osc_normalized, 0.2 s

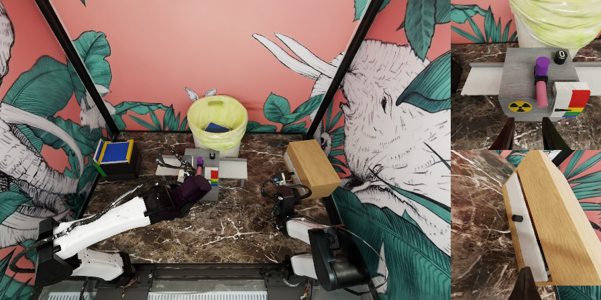R 323 -355 94, 79 -47 -38, -13 -74 66, 0. L 273 71 264, 85 -2 -52, -4 -100 -3, 30. Camera -122 -35 904, 63 -3 -77, -1 -100 3

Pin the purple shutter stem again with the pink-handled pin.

[0.000, 0.000, 0.000, 0.000, 0.000, 0.000, 1.00, -0.055, 0.019, 0.034, -0.008, -0.004, -0.006, 0.36]
